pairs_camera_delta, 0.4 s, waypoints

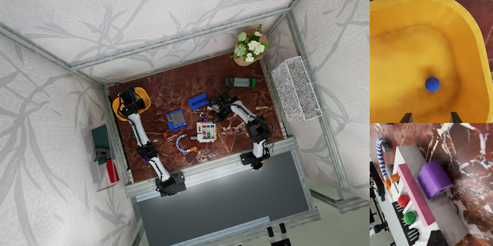R 200 -8 1341, -56 57 60, 46 -39 80, 0. L -303 -136 1309, 5 -28 96, 96 -24 -13, 35. Camera 1378, 0 -5 -100

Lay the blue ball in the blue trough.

R: position x=+0 y=-2 z=+2 rotation rx=+0.9 ry=+0.4 rz=-0.4 | L: position x=+6 y=-14 z=+54 rotation rx=-0.2 ry=+0.2 rz=+0.4 grip=+1
